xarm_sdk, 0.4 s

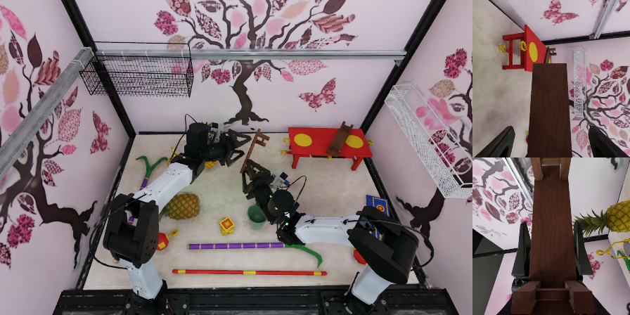R 353 20 254, 89 43 14, 2 27 -96, 48. L 441 30 260, 42 -88 -23, -2 -26 97, 77. Camera -118 65 880, 63 -1 -77, -1 -100 0
right.set_servo_cartesian([353.0, 20.3, 254.0, -81.9, 13.2, -62.4])
right.set_gripper_position(444)
left.set_servo_cartesian([441.3, 29.8, 260.2, 103.2, -7.2, 24.0])
left.set_gripper_position(713)

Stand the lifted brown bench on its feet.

right.set_servo_cartesian([353.1, 20.3, 254.0, -81.9, 13.3, -62.4])
right.set_gripper_position(26)
left.set_servo_cartesian([455.9, 7.3, 252.9, 103.0, -7.1, 25.1])
left.set_gripper_position(706)
